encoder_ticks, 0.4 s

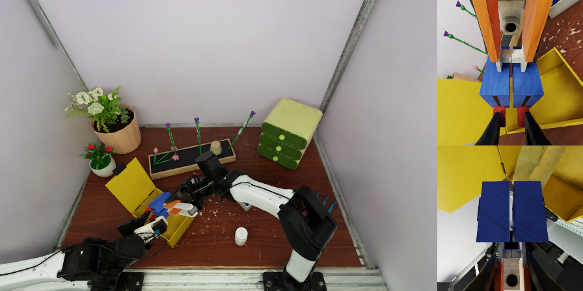R joints 45 98 67 -7 -57 94, 198 97 194, -32 88 -36, -51 -48 -71, 33. L joints -76 30 25 -41 -53 14, 166 173 165, 86 -24 -45, -51 -48 -72, 28. Camera -113 -69 877, 64 2 -77, 0 -100 -2
2560,3167,2806,1972,1398,3121,33,1180,2384,2335,1579,1451,2208,28

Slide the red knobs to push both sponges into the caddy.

2560,3167,2807,1970,1399,3121,0,1086,2419,2386,1472,1396,2084,28
